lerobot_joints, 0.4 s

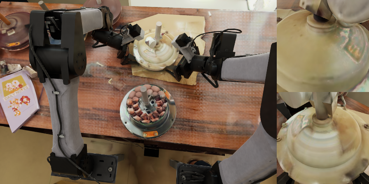R joints 1 113 51 11 -49 -43, 407 -65 39, 41 76 -50, 88 -48 -2, 92. L joints 0 142 103 -55 60 94, 444 59 23, -4 -86 -50, -100 4 1, 92. Camera 66 4 575, 34 8 -94, 10 -99 -5
{"right_j1.pos": 0.6, "right_j2.pos": 113.4, "right_j3.pos": 51.5, "right_j4.pos": 11.1, "right_j5.pos": -48.9, "right_j6.pos": -42.6, "right_grip.pos": 100, "left_j1.pos": 0.2, "left_j2.pos": 142.1, "left_j3.pos": 103.3, "left_j4.pos": -55.0, "left_j5.pos": 60.2, "left_j6.pos": 94.3, "left_grip.pos": 100}

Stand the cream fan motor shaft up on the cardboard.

{"right_j1.pos": -3.1, "right_j2.pos": 112.3, "right_j3.pos": 50.6, "right_j4.pos": 1.5, "right_j5.pos": -46.9, "right_j6.pos": -48.3, "right_grip.pos": 100, "left_j1.pos": 3.7, "left_j2.pos": 143.4, "left_j3.pos": 107.3, "left_j4.pos": -62.8, "left_j5.pos": 56.3, "left_j6.pos": 100.0, "left_grip.pos": 100}
